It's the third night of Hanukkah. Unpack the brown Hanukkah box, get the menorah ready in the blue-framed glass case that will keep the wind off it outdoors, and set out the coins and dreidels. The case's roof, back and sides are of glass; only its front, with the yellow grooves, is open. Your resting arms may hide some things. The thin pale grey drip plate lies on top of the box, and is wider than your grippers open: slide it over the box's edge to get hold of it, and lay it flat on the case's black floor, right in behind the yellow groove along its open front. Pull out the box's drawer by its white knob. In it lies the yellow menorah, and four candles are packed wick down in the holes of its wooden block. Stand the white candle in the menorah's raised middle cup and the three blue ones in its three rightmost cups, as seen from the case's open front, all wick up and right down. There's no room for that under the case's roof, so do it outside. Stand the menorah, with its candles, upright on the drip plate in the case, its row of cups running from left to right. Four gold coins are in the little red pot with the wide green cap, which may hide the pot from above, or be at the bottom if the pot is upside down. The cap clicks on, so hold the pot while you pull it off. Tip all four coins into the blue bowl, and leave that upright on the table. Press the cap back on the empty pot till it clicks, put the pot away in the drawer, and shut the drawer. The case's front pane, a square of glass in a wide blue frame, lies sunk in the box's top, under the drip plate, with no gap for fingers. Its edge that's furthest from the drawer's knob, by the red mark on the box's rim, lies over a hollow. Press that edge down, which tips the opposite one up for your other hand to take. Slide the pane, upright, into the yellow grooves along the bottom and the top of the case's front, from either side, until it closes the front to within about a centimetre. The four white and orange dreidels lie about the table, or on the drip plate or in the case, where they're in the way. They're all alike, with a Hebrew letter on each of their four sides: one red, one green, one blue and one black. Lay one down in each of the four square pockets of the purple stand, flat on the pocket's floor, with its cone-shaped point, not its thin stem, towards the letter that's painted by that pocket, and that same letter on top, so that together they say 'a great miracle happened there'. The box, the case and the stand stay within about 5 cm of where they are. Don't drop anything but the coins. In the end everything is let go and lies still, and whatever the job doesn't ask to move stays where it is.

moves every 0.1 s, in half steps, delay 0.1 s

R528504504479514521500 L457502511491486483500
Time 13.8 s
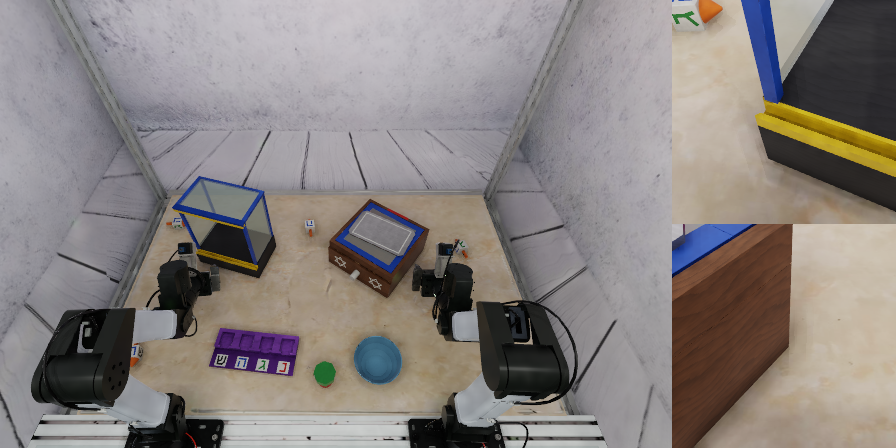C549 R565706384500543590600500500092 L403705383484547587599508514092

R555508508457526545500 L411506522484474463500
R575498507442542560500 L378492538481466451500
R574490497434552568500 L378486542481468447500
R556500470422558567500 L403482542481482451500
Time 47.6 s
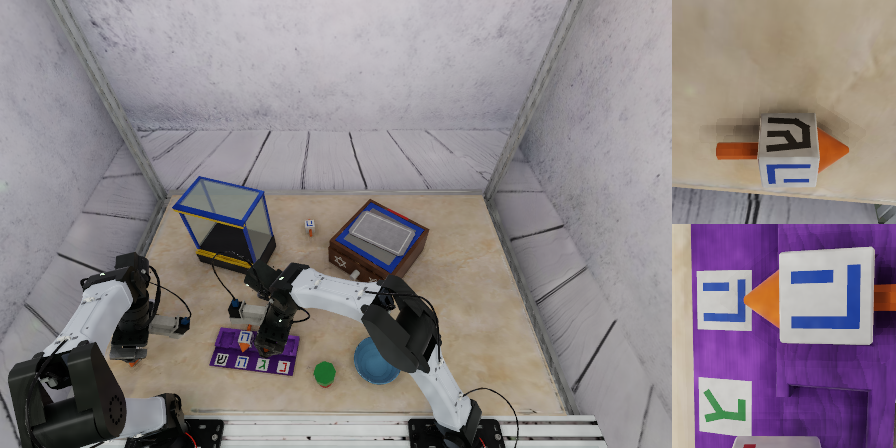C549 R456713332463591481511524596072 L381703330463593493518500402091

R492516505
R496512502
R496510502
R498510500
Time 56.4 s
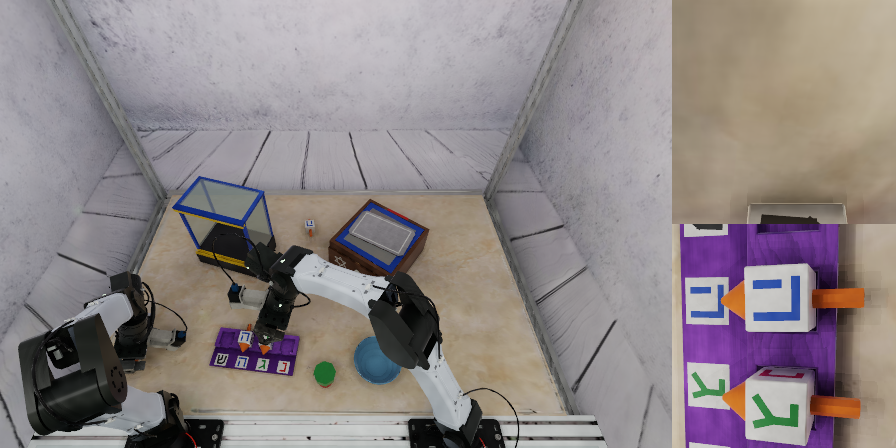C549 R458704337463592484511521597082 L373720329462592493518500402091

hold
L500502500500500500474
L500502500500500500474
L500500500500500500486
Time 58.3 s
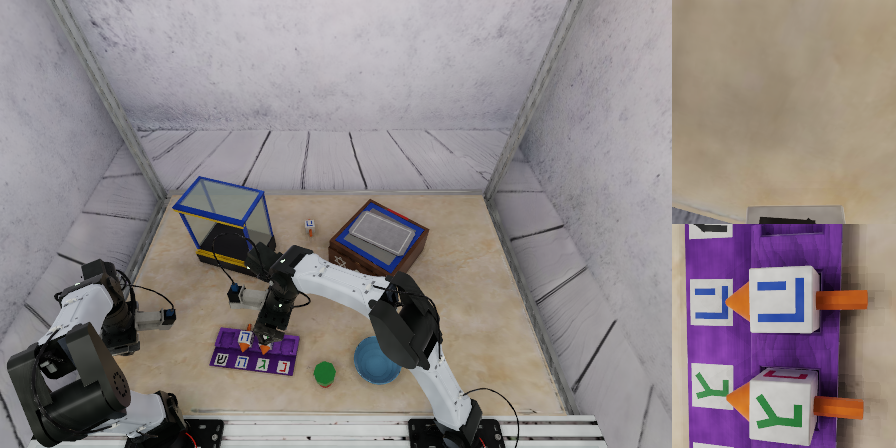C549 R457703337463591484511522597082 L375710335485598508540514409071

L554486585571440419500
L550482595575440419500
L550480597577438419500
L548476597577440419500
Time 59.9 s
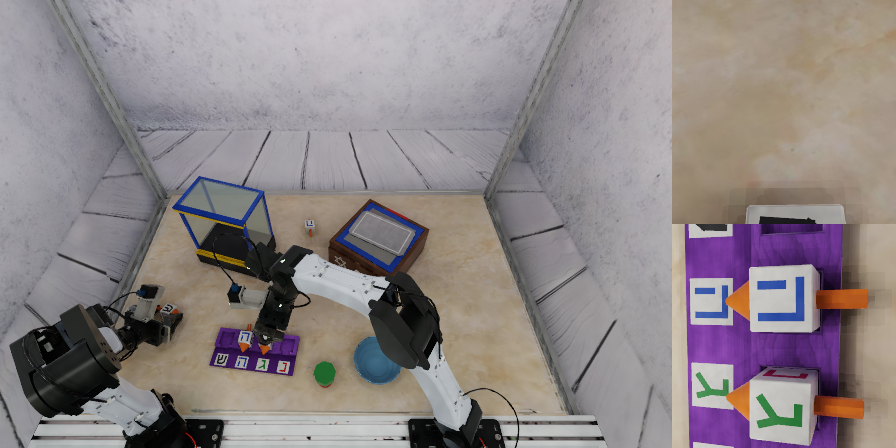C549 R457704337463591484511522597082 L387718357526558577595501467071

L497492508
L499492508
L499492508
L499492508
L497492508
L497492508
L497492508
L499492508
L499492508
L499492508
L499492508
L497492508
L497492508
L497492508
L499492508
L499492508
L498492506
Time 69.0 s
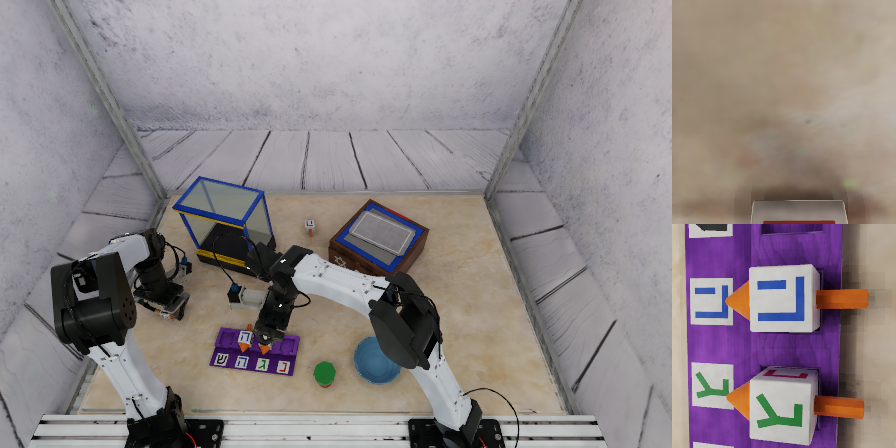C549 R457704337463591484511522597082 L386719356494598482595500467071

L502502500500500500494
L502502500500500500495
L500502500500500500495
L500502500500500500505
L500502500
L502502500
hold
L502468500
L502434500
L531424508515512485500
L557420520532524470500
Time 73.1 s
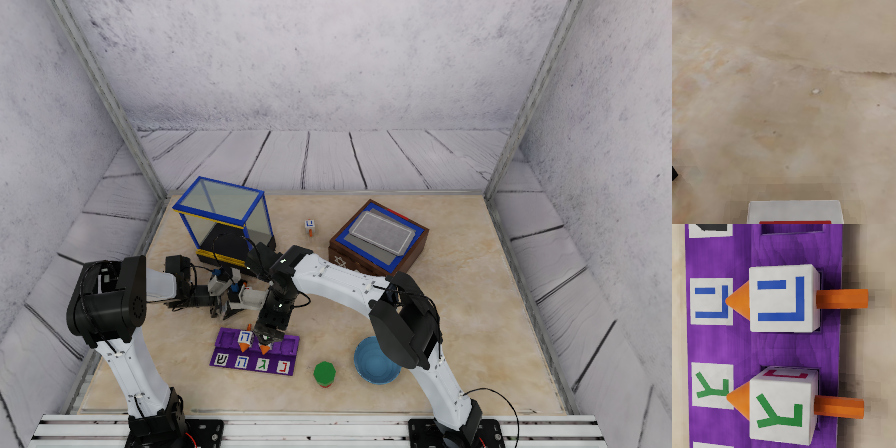C549 R457704337463591484511522597082 L438718370586542528530501405071

L502494502
L502494502
L502494502
L502494502
L502494502
L502494502
L502494502
L502494502
L502494502
R483496517512534507476 L500494502502500498520
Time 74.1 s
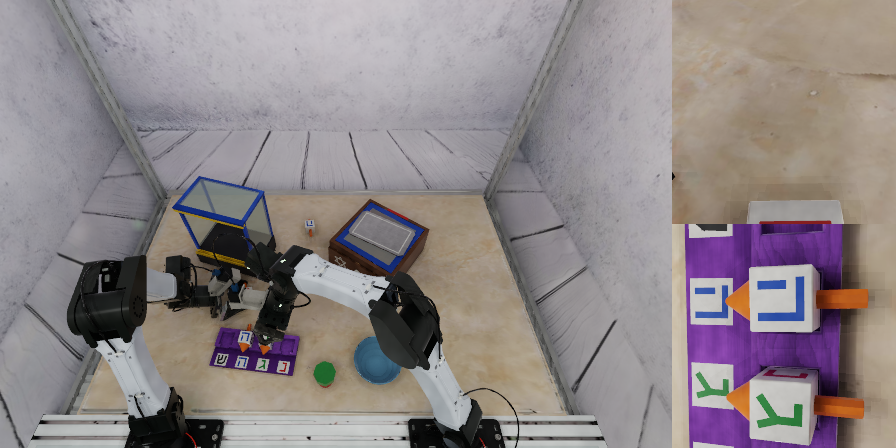C549 R457704337463591484511522597082 L438718370587542527530501405071

R468492532525568512476 L500494504502500498521
R453482549537598520487 L494490502502500500514
R432460561548610529500 L490484501
R423450573552620535500 L476470496
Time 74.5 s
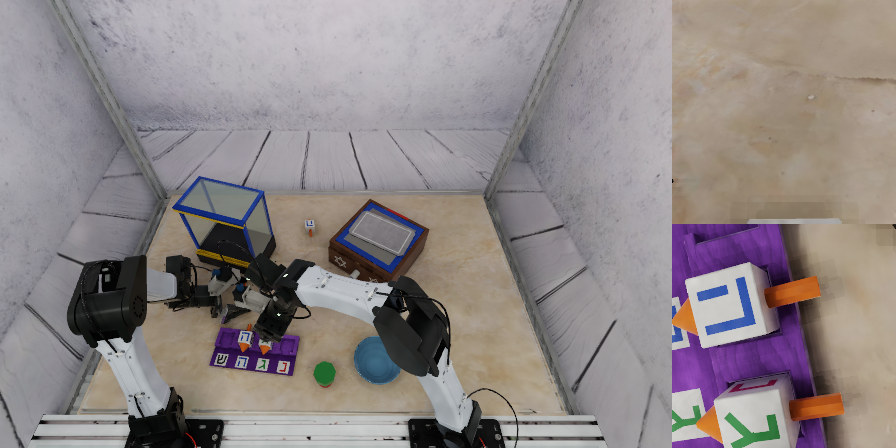C549 R455706339461592508543510590058 L438717370587541527529501404091

R431452583554626537500 L461454490
R442460588552628535500 L445438488502496500500
R450472587550628531500 L437424484
R458508595538596524500 L417432493506486500500
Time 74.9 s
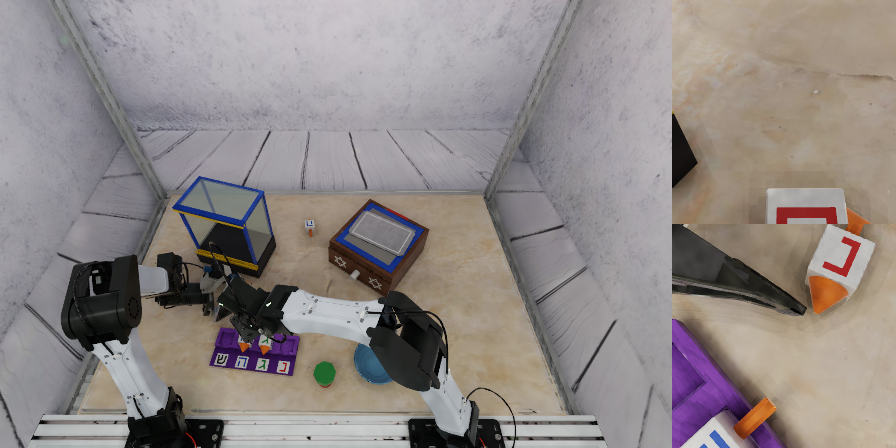C549 R443701347466580550583501555058 L431711370587541528531501405091

R478540596527566514500 L398446503506476500500
R503540572516538505500 L385458512508466497500
R503520552512524505500 L379460520510464499500
R498496534512514507500 L421466515510476499500
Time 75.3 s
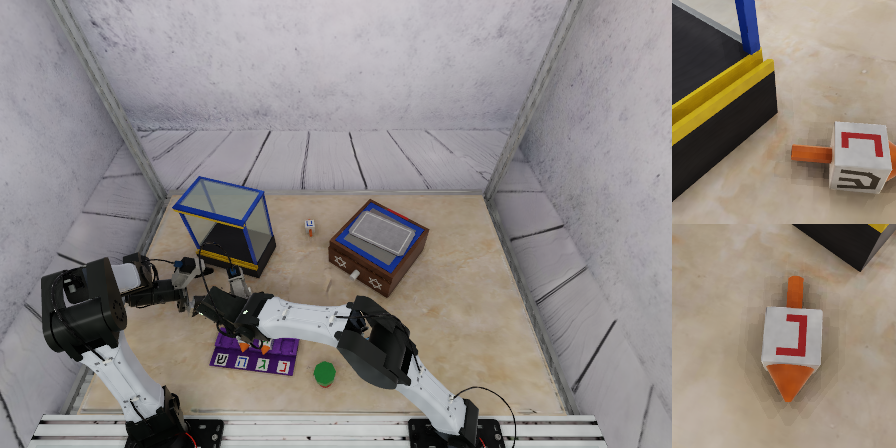C549 R442707356477575562594500534058 L413706372581539543546504411091

R489488523512510507500 L460472509508488499500
R491490519510508505500 L490482499
R493492516510508503500 L500486498
R491494517508506503500 L500486498
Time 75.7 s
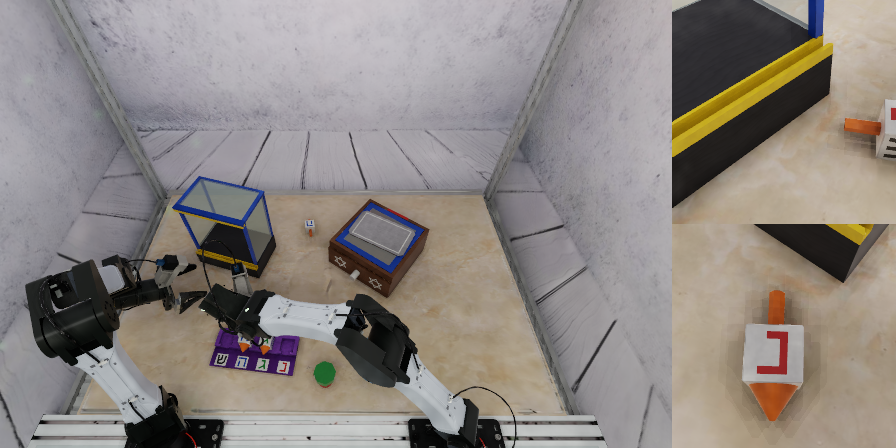C549 R442707357477574563595501533058 L408704373579538549551506414091

R491494517508506503500 L498486498
R491494517508506503500 L498486498
R493494514508506503500 L498488498
R493496514508506503500 L498488498
R493496514508506503500 L498488498
R493496514508506503500 L498488498
R493496514508506503500 L498488498
R493496514508506503500 L498488498
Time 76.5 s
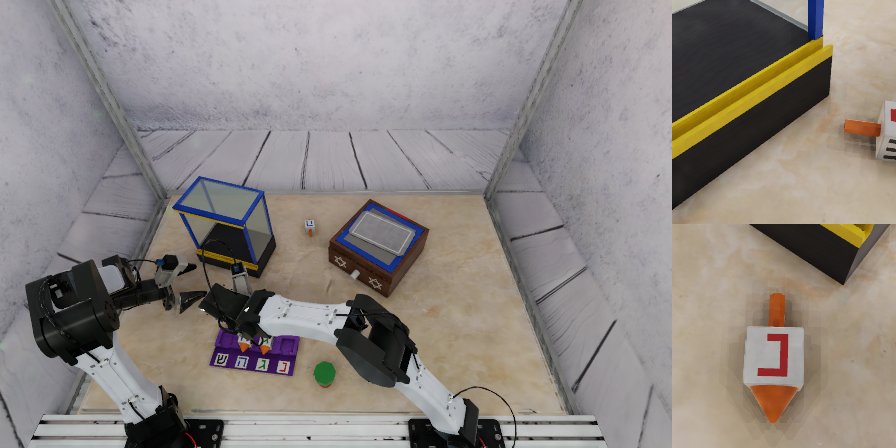C549 R441706357477573564595502532058 L408704373579538549551506414091

R493496514508506503500 L498488498
R495500510506504502500 L500490498
R496506506 L500492498
R498508502 L500494498
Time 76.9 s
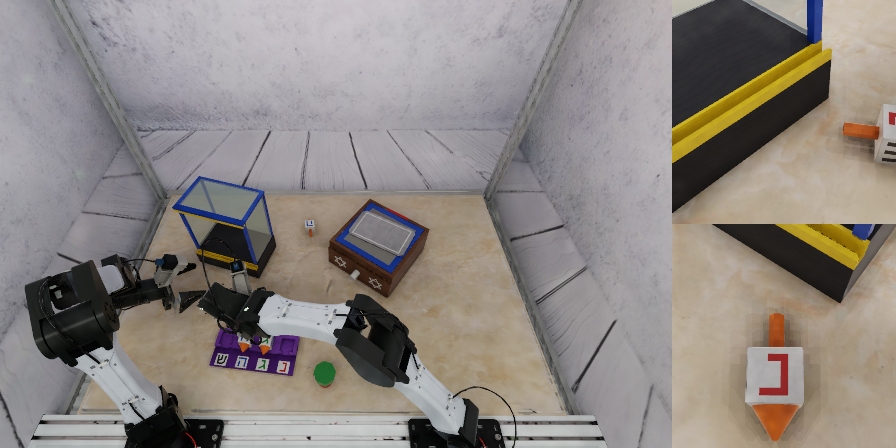C549 R441705359477571567595502530058 L408703373579538549551506414091

R498508502 L500494498
R498508500 L500496498
R498508500 L500496498
R498508500 L500496498
R498508500 L500494498
R498508500 L498496498
R498508500 L500496498
R500504500
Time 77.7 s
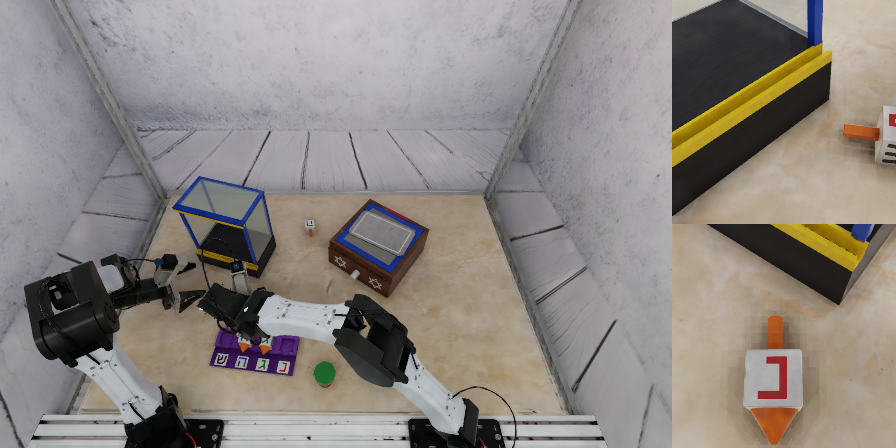C549 R441706359478571567595502530058 L408703373579538549551507414091

hold
hold
hold
hold
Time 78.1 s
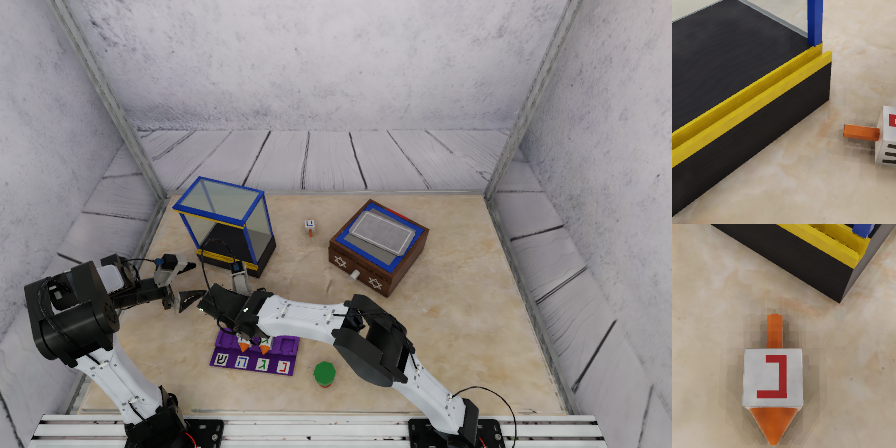C549 R441706359478571567595502530058 L408703373579538549551507414091

hold
hold
hold
R491514513
R484530527500498500500
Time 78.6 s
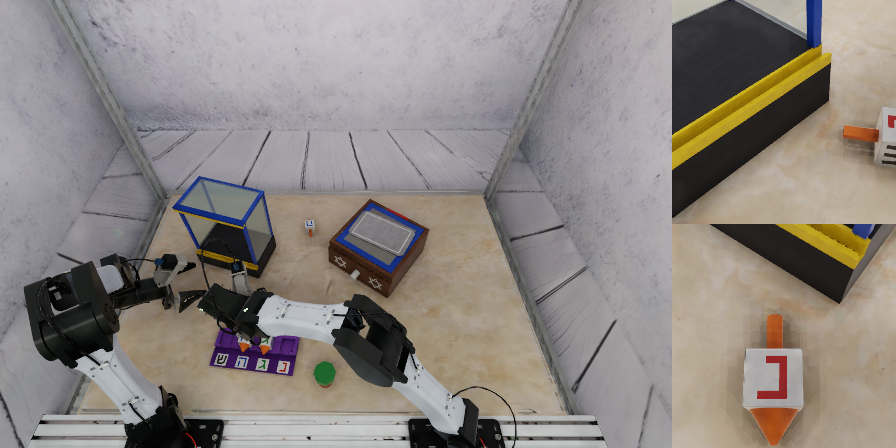C549 R440706359478571567595502530058 L408703373579538549551507414091

R480536533
R486538533
R492530529
R490518525
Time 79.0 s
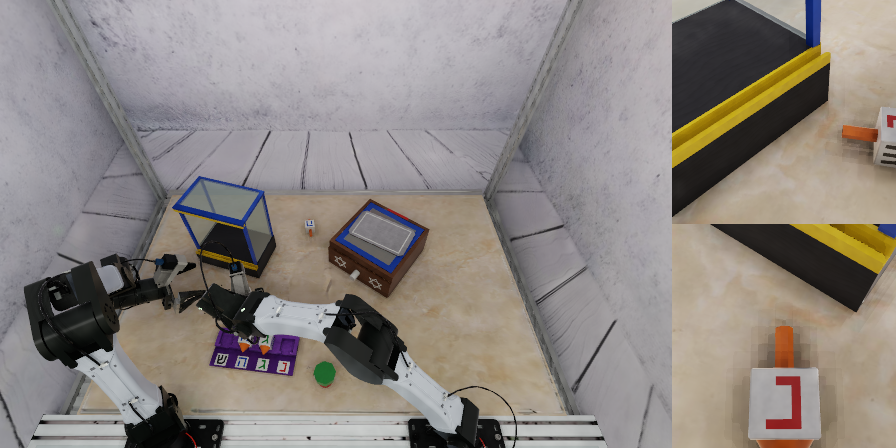C549 R438712363479570568596501529058 L408703373579538549551507414091

R487514519
R487516517498494500500
R491520517498494500500
R491522517498494498500
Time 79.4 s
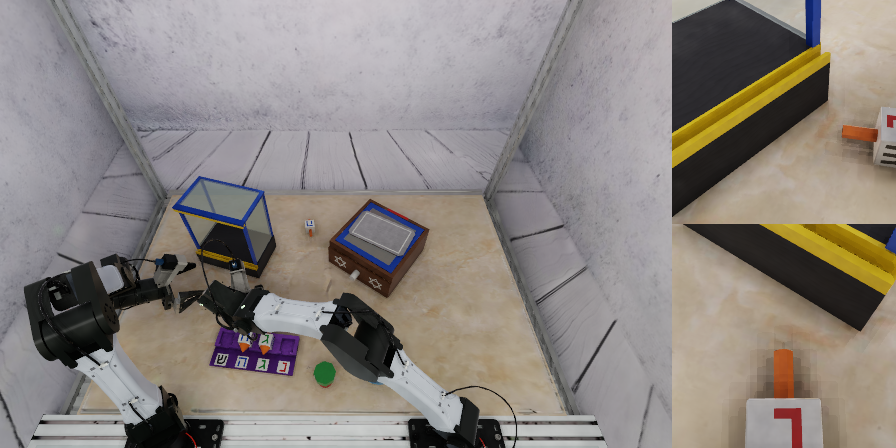C549 R437713366478569569596502529058 L408703373579538549551507414091

R491524517496494498500
R489524517496494500500
R491524517496494500500
R491522517496494500500
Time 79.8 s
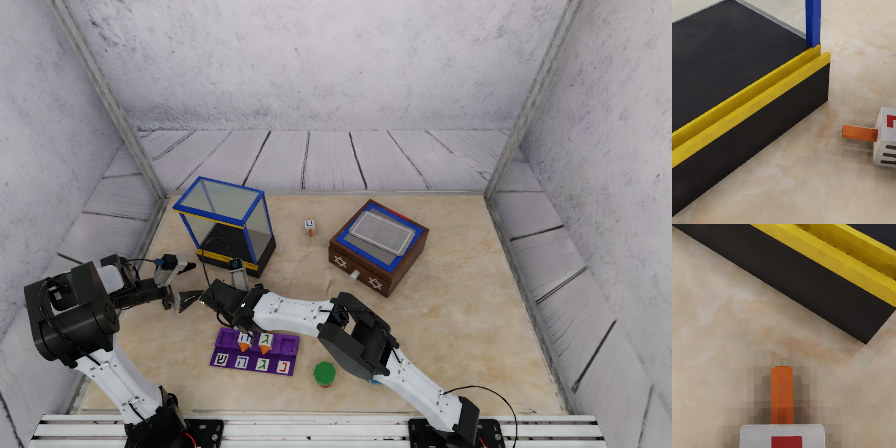C549 R436716368478569569596501529058 L408703373579538549551507414091

R491516511496494500500
R490512507496494500500
R492508501496494500500
R494508500496494500500
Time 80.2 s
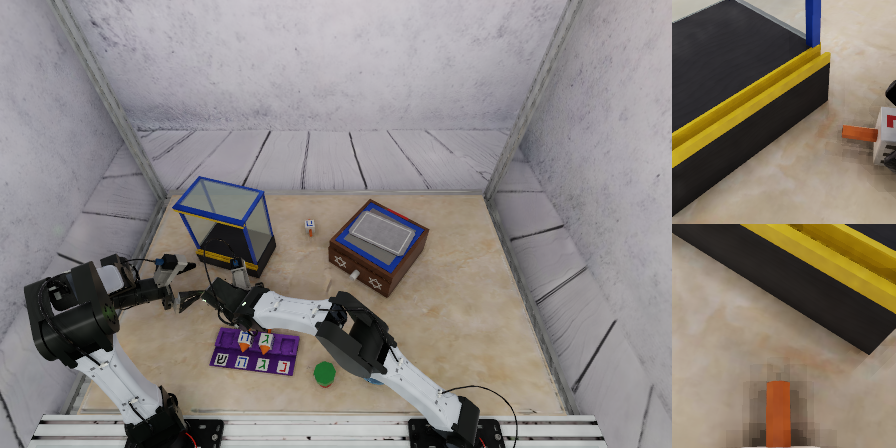C549 R436717370478569569596501529058 L408703373579538549551507414091

R494510500496494500500
R496510500496494500500
R496510498496494498500
R496510498496494498500
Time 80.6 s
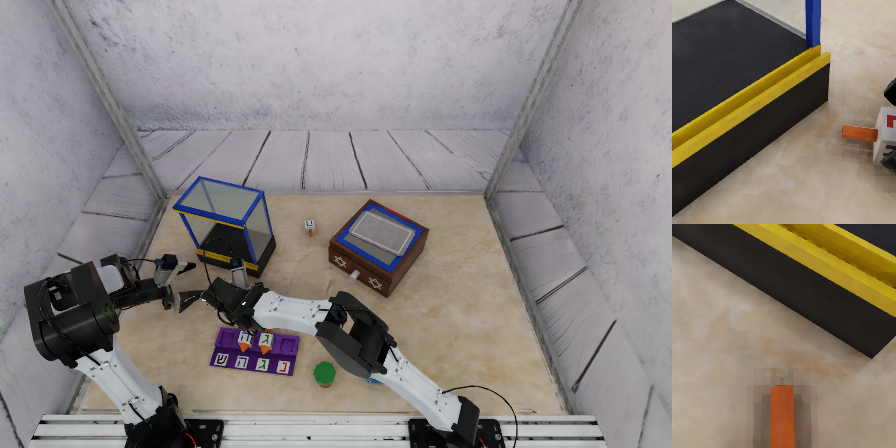C549 R436716370478569569596502529058 L408703373579538549551507414091

R498512498496494498500
R498512498496494498500
R498512498496494498500
R498512498496494498500
R498512498494494498500
R498512498496496498500
R500510500
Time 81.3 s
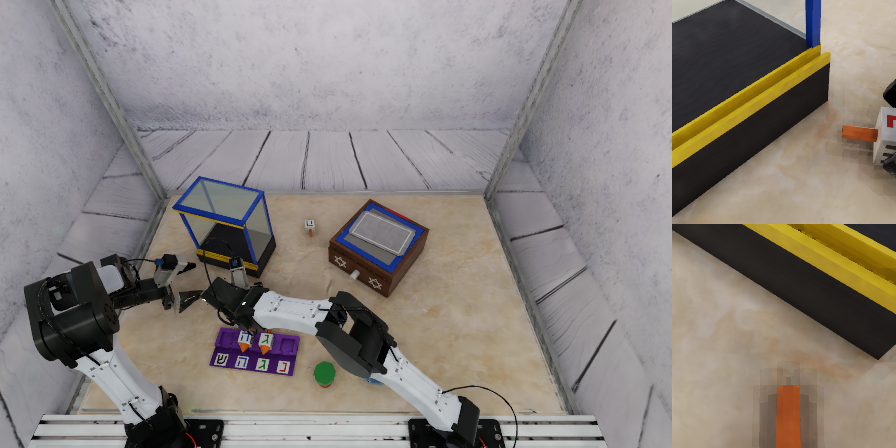C549 R435717370477569568595502530058 L408703373579538549551507414091

R500510500
R500508500
R500506500
R500504500
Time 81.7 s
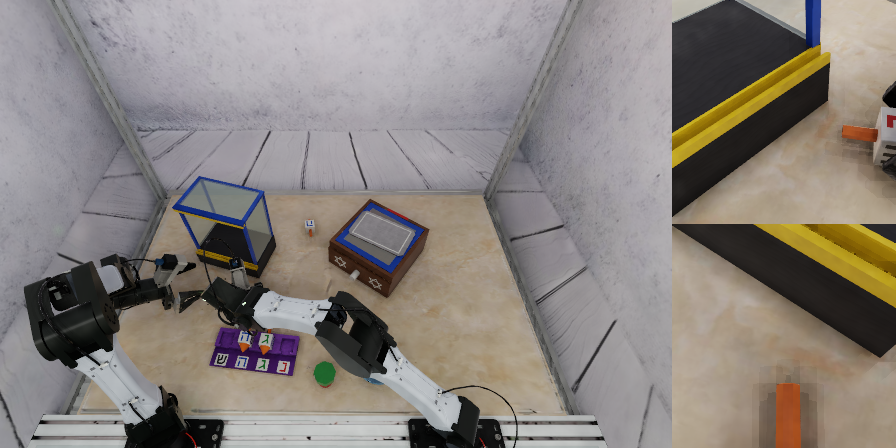C549 R435717370477569568595502530058 L408703373579538549551507414091

R500504500
R500506500
R500504500
R500504500
R500504500
R500504500
R500504500498498500466
R500504500498498500466
R500504500498498500482
R502504500498498498495
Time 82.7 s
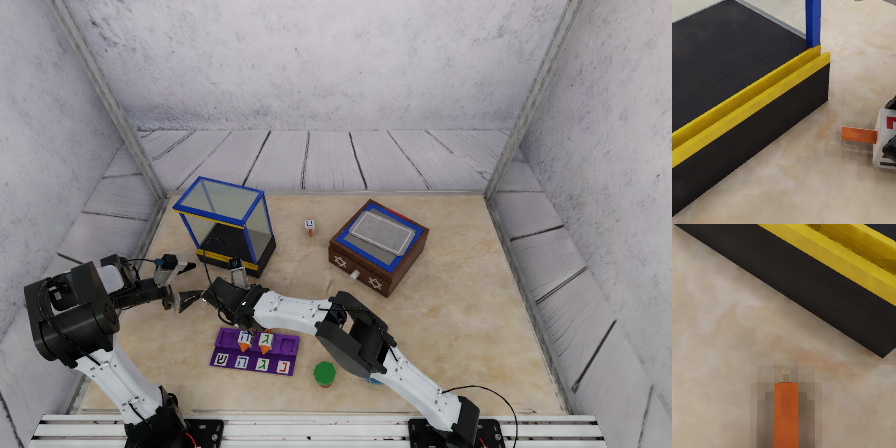C549 R435717370477570568595502531030 L408703373579538549551507414091

R502504500498500500495
R502504500498500500495
R502504500498500500505
R502504500
R502504500
R502504500
R502504500
R502504500
R502504500
R502504500
R502504500
R502504498
R502504498
R502504498
R502504498
R502504498
R502504500
R502504500
R502504498
R502504498
R502504498
R502504498
R502504498
R502504498
R502504498
R502504498
R502504500
R504470498
R504436498
R522422467494506498500
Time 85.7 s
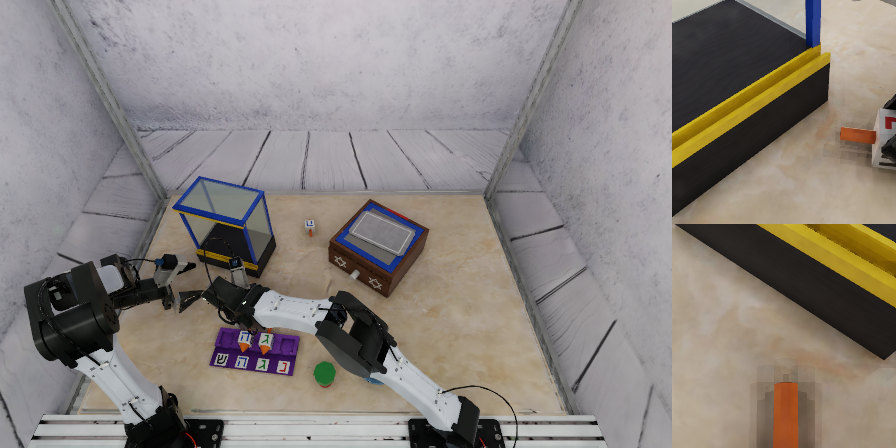C549 R435717370477571566595501532030 L408703373579538549551507414091

R534406440494514500500
R556404400492524503500
R566398369490532505500
R575404353492536505500
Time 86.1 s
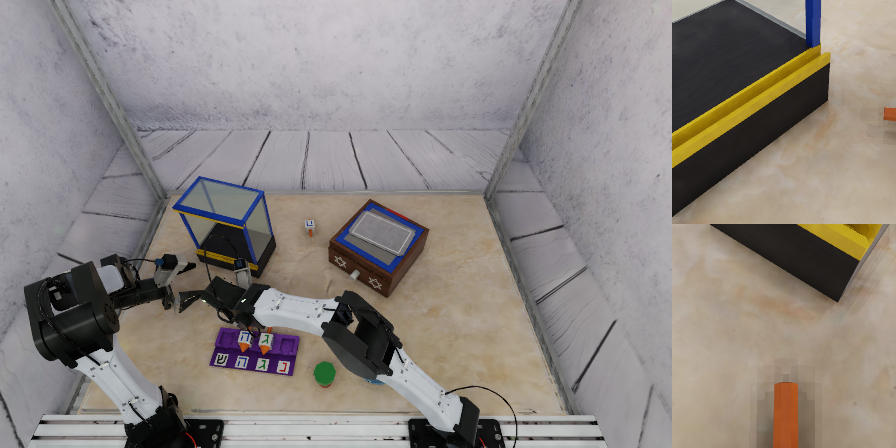C549 R442712359484578561597500524030 L408703373579538549551507414091

R583414354492540505500
R597426361492544501500
R604432367492548499500
R602434375494546498500
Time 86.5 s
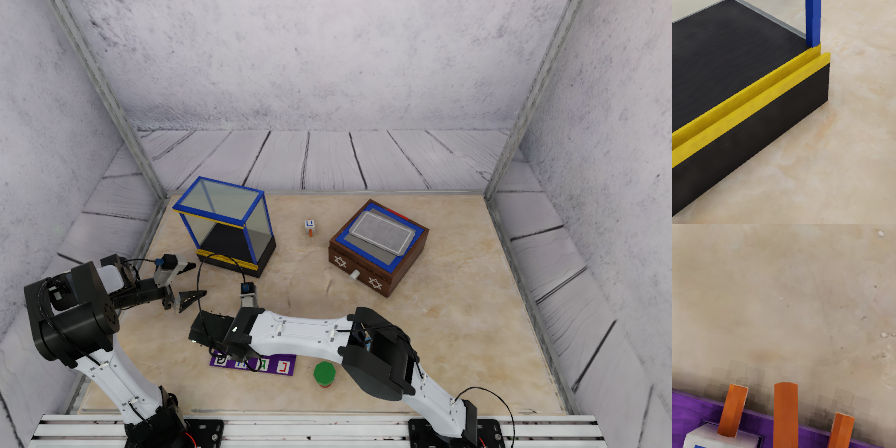C549 R452705335494583555600502508030 L408703373579538549551507414091

R602436379496544498500
R584468440500534498500
R564498498502524500500
R542502523504516500500
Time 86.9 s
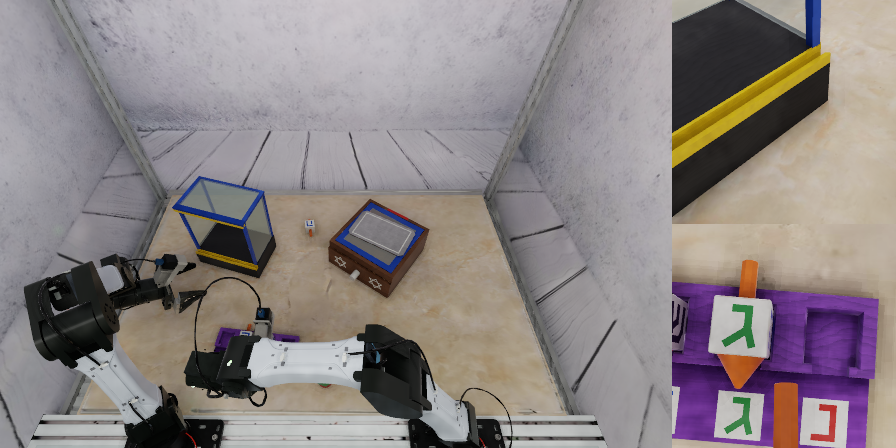C549 R462704320504586552600499493030 L408703373579538549551507414091

R522490525506510504500
R503470512509504507500
R498470502509500507500
R502470500508500505500
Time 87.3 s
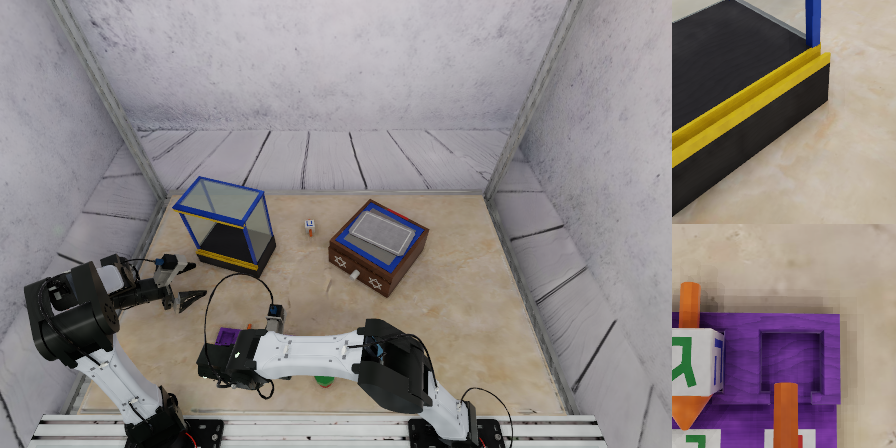C549 R465706324508586551599498488030 L408703373579538549551507414091

R502470500508500505500
R504470500508500503500
R504470498508500503500
R506470500508498503500
R506470500508498503500
R506470498508498503500
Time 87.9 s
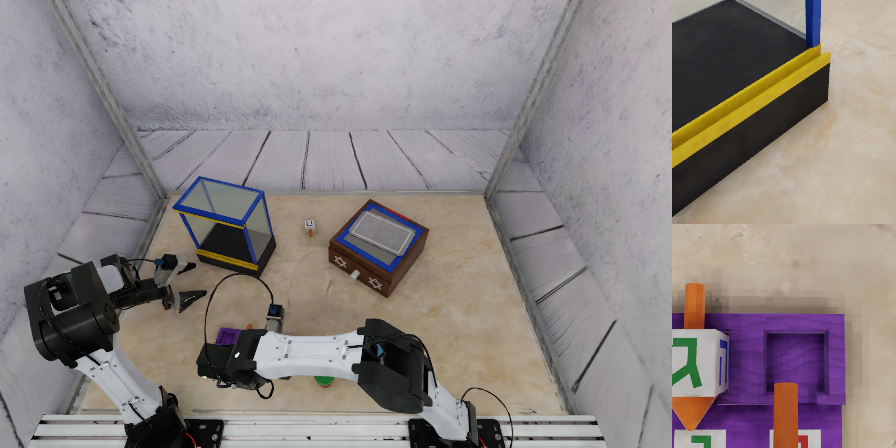C549 R465707324507586551599499488030 L408703373579538549551507414091

R504468500508498503500
R504466500508498503500
R504466500508498503500
R504466500508498503500
R504466500508498503500
R504466500508498503500
R504466500506498504500
R504470500506498502500
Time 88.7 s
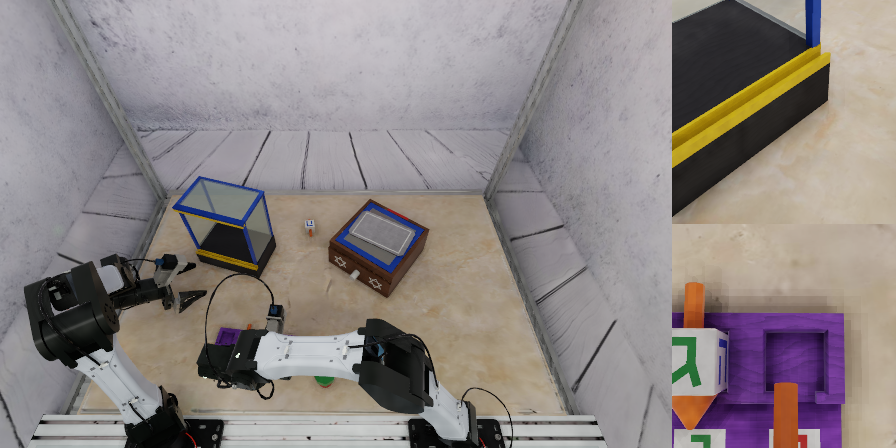C549 R465705324505586551599501488030 L408703373579538549551507414091

R506482502506500500500
R508492501506500496500
R506494502506500496500
R506494502506500496500
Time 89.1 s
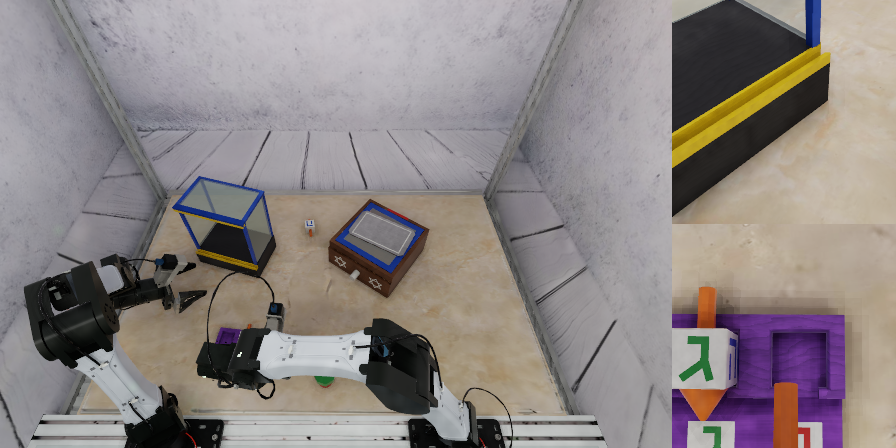C549 R465703324504586552599502488030 L408703373579538549551507414091

R506494504
R504494504
R504494504
R509508519
R512518535
R513530547504500498500
R512530557
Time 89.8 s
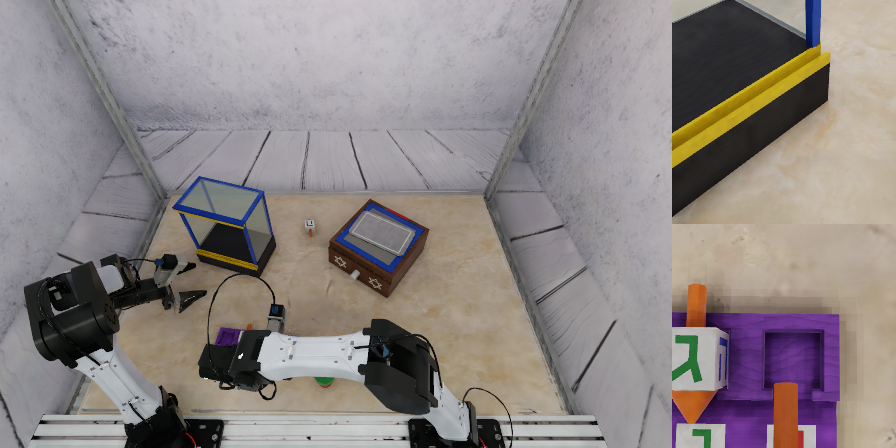C549 R466706325506585552599500488030 L408703373579538549551507414091

R503526552
R499526542
R494526528
R493528522
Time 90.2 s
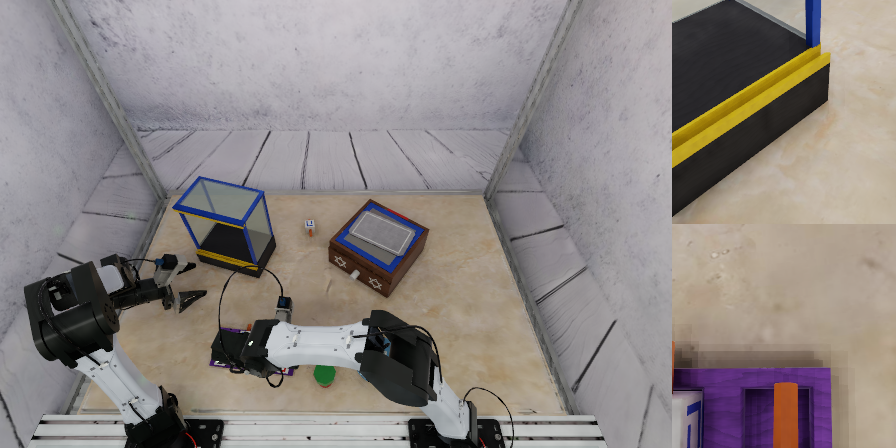C549 R468710332506585552599501487030 L408703373579538549551507414091

R495522516
R495516514
R499514512
R503514512
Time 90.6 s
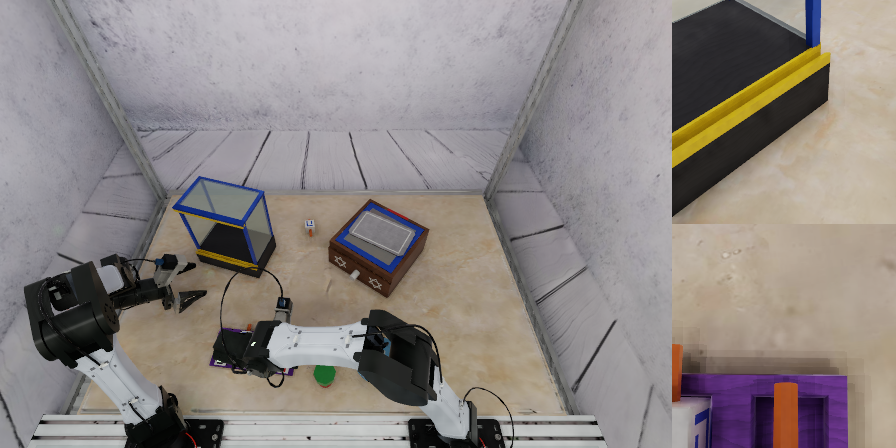C549 R467711332504585553599503489030 L408703373579538549551507414091

R503514512
R505514512
R505514512
R505514512
R505514512
R505514510
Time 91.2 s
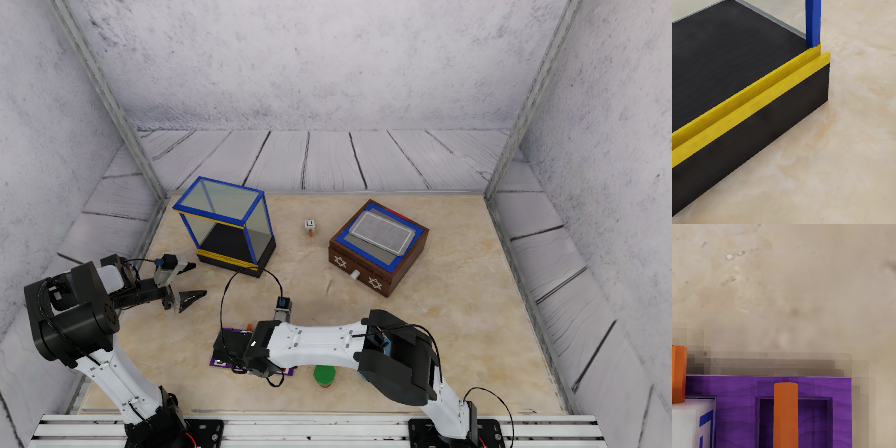C549 R467711332503585553599503489030 L408703373579538549551507414091

R505514510
R504512506
R504514504
R504514504
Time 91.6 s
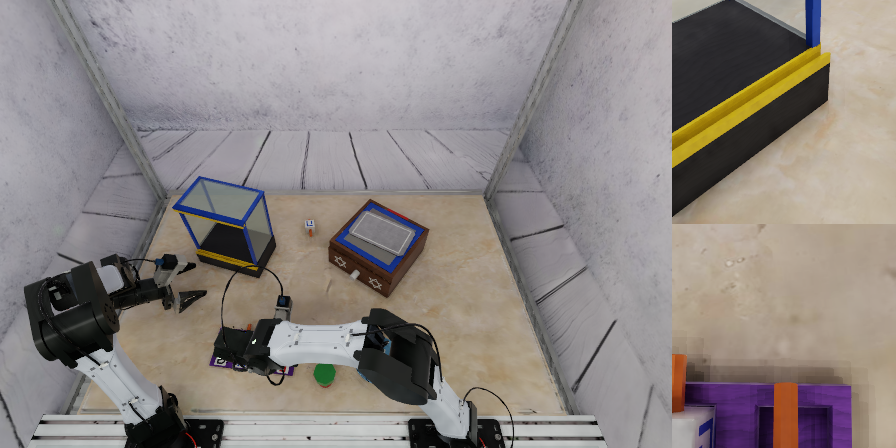C549 R467711333504585553599503489030 L408703373579538549551507414091

R504512504
R502512504
R502512504
R502512504
R502512504
R502512504
R502512504
R502508504
R502504502
R500500502
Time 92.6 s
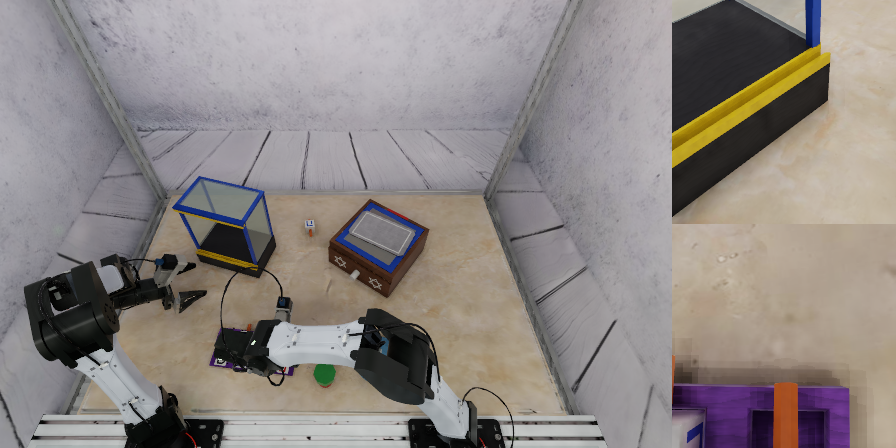C549 R467713333505585553599501489030 L408703373579538549551507414091

hold
R502506504
R502512506
R503516508
R503520508
R502516506
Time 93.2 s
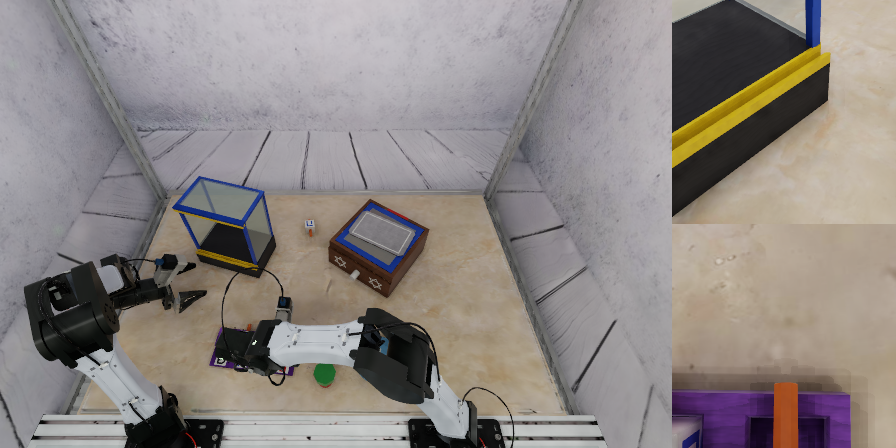C549 R467714334505585553599501489030 L408703373579538549551507414091

R500510502
R502508504
R503508508
R503508510
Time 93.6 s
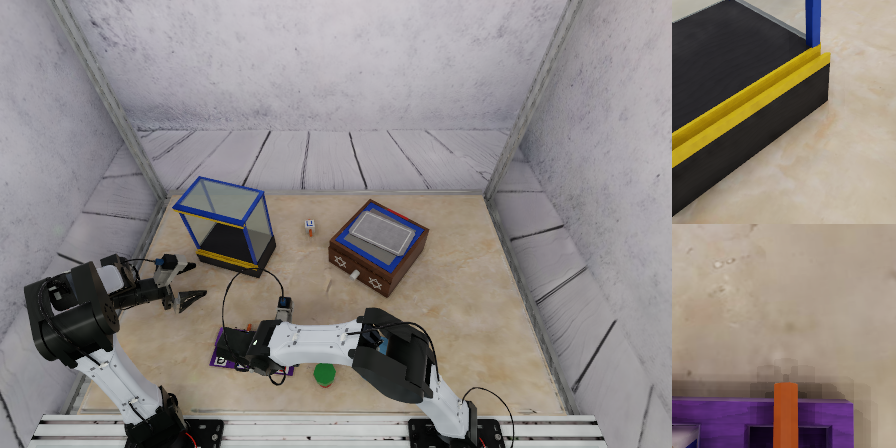C549 R467715335505584553599501489030 L408703373579538549551507414091

R503506512
R503506512502500500500
R501504510
R500504506
